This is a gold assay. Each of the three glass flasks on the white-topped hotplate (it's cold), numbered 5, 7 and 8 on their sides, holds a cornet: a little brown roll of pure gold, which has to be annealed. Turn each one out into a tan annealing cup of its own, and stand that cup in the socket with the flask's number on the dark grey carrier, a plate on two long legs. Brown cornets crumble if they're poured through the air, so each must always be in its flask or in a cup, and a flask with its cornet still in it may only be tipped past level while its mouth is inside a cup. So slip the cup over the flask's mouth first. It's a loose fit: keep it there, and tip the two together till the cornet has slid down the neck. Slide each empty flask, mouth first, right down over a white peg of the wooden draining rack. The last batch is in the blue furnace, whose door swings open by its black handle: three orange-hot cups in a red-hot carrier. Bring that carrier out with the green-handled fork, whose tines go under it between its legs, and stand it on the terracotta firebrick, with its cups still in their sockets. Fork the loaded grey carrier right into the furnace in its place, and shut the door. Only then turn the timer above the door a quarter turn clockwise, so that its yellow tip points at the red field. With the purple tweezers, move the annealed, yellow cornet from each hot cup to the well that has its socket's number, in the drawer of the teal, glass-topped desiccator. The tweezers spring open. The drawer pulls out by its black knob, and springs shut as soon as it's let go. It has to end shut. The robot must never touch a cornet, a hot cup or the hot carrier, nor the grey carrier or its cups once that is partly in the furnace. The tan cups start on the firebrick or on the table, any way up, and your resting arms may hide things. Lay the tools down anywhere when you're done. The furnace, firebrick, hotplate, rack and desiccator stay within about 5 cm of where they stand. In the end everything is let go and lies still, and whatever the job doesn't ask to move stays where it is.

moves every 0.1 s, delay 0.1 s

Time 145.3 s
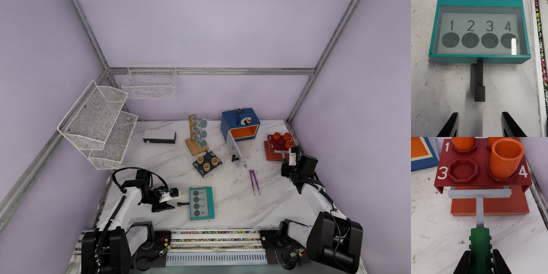C551 R610695367508566575600496493023 L466704316565575508511501401042

R505511505500496502490
R502512505499496502490
R500514504499496503490
R502516502498497503490
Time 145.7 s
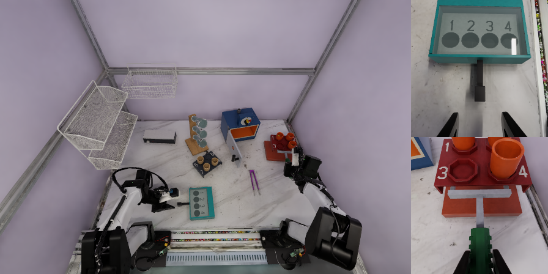C551 R613695367509565575600495493023 L466704316565575508511501401042

R503516501498498503490
R502517500497498504490
R500517501497497504490
R497517501497497504490
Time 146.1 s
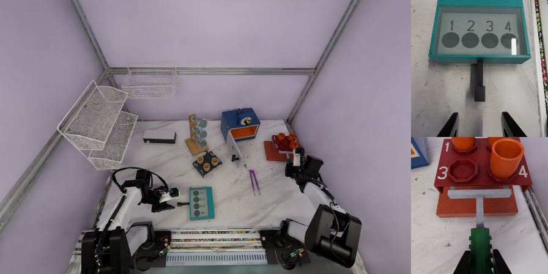C551 R615696367510565575599495491023 L466704316565575508511501401042

R496515501498496504490
R495513502498496503490
R495513502498496503490
R495513501498496504490
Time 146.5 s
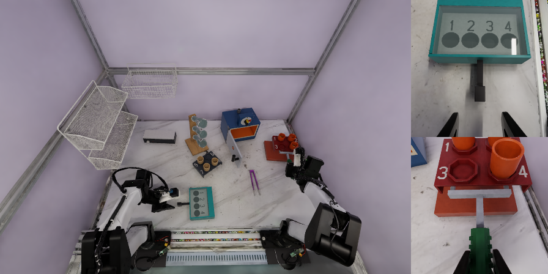C551 R616697367510566575599495491023 L466704316565575508511501401042

R495512500498497503490
R496507500499498502490
R497504499
R498504499
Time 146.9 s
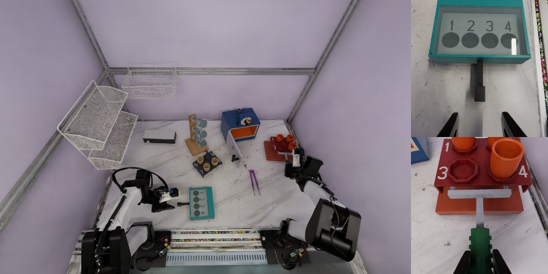C551 R615699368506567574600497494023 L466704316565575508511501401042

R498504498
R499505497
R499505497
R499505497
R499504497
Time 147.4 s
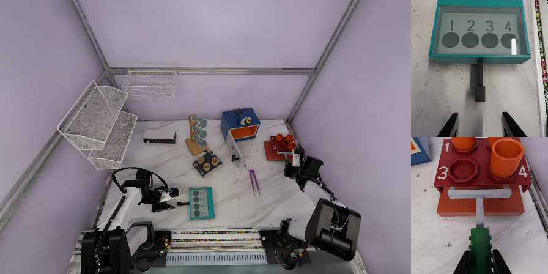C551 R615699368506566575600498494023 L466704316565575508511501401042

R499503498
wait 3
R500502500
R499504500
R498508500501500501490
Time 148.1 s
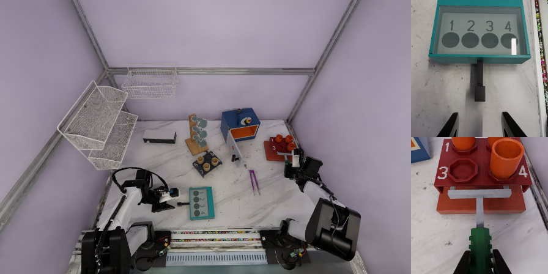C551 R614700368505567574600498494023 L466704316565575508511501401042

R498512501
R498512502503500501490
R499510504504500501490
R500506506505500500490
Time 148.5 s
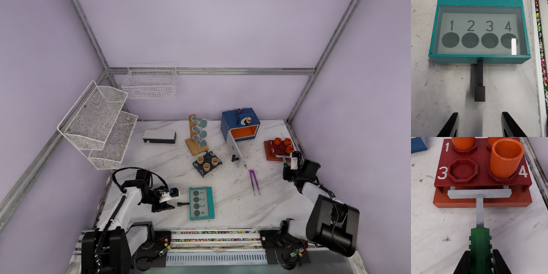C551 R614705366505569573600499495023 L466704316565575508511501401042

R500503507505500500490
R500501506504501500490
R500503504
R500505502
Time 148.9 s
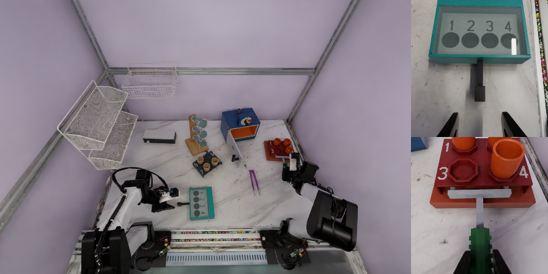C551 R614707367505566575600498495023 L466704316565575508511501401042

R500506502
R500506501
R499506501
R499504500
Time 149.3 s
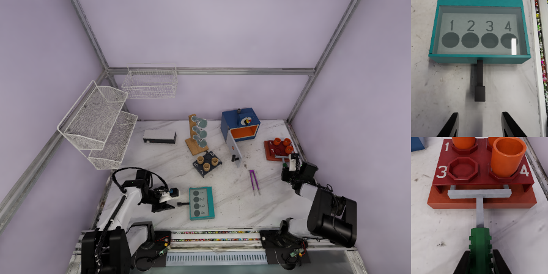C551 R614709368506565576600498495023 L466704316565575508511501401042

R499504500
R499503499
R499503499
R499503499
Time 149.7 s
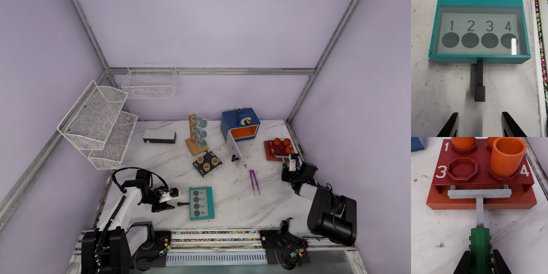C551 R614709368506565576600498494023 L466704316565575508511501401042

R499503499
R499503499
R499503499
R499503498
R499502498
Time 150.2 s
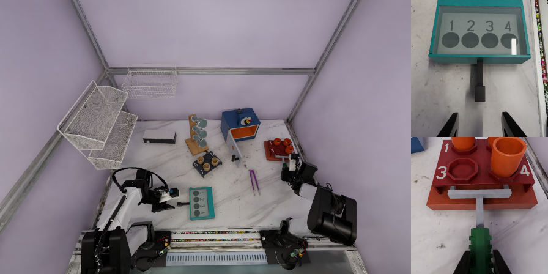C551 R614709368506564576600498494023 L466704316565575508511501401042

R499502498
R500502498
R500502498
R500502498
R500502498
R500502498
R501502498
R501502498
R500502498
R500502498
R500502498
hold
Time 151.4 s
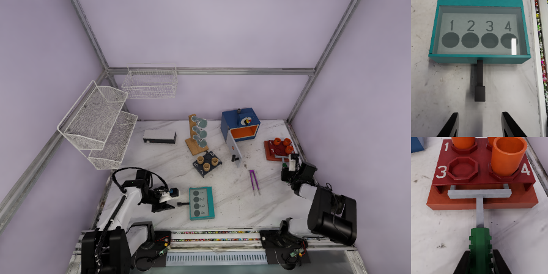C551 R614709368506565576600499493023 L466704316565575508511501401042

hold
R499503497497499501490
R497505494496498501490
R497505492495497501490
R497502492496497501490
R496500488497496501490
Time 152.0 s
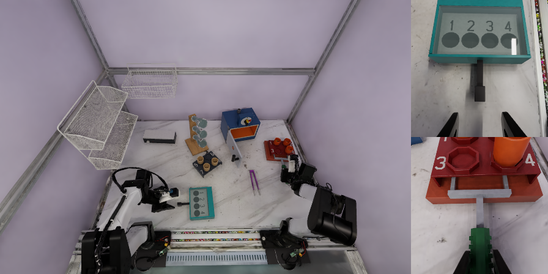C551 R613711367505567574600499494023 L466704316565575508511501401042

R496500484498496501490
R495501480499496502490
R493502478499496502490
R492502477499496502490
